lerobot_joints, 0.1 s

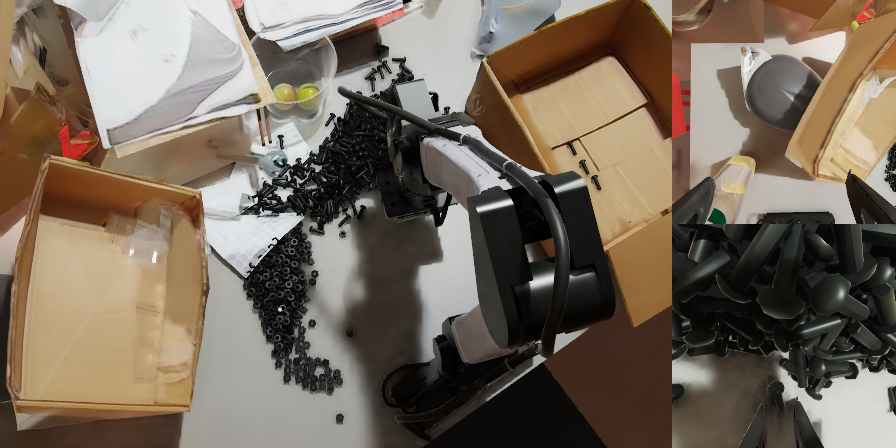R joints -18 87 42 -40 1 2, 230 -305 15, 8 -3 -100, -34 -94 0, 17. L joints 13 77 97 -86 7 12, 269 274 304, 43 -2 -90, -1 -100 2, 92. Camera -14 -18 932, 29 -19 -94, -55 -84 0
{"right_j1.pos": -18.3, "right_j2.pos": 87.3, "right_j3.pos": 41.8, "right_j4.pos": -39.9, "right_j5.pos": 0.7, "right_j6.pos": 2.0, "right_grip.pos": 18, "left_j1.pos": 13.0, "left_j2.pos": 77.4, "left_j3.pos": 97.4, "left_j4.pos": -85.7, "left_j5.pos": 7.2, "left_j6.pos": 12.4, "left_grip.pos": 100}

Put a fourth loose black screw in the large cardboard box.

{"right_j1.pos": -18.7, "right_j2.pos": 88.1, "right_j3.pos": 42.1, "right_j4.pos": -39.9, "right_j5.pos": 0.0, "right_j6.pos": 1.2, "right_grip.pos": 18, "left_j1.pos": 13.0, "left_j2.pos": 77.4, "left_j3.pos": 97.4, "left_j4.pos": -85.7, "left_j5.pos": 7.2, "left_j6.pos": 12.4, "left_grip.pos": 100}
